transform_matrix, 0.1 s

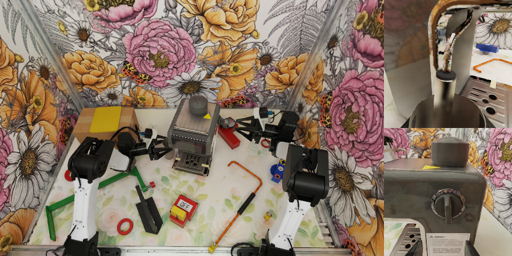R 434 -230 226, 26 97 0, 97 -26 1, 41. L 432 66 95, 22 -98 0, -98 -22 1, 58. Camera -124 -52 883, 64 1 -77, 1 -100 -1
right matrix: -0.009 0.966 0.257 0.434 0.003 -0.257 0.966 -0.230 1.000 0.009 -0.001 0.226; gripper: 0.041
left matrix: 0.008 -0.977 0.215 0.432 -0.003 -0.215 -0.977 0.066 1.000 0.007 -0.004 0.095; gripper: 0.058

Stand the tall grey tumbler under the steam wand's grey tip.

right matrix: -0.007 0.966 0.257 0.434 0.003 -0.257 0.966 -0.230 1.000 0.008 -0.001 0.226; gripper: 0.040
left matrix: 0.017 -0.968 0.249 0.438 0.002 -0.249 -0.969 0.069 1.000 0.017 -0.002 0.092; gripper: 0.052
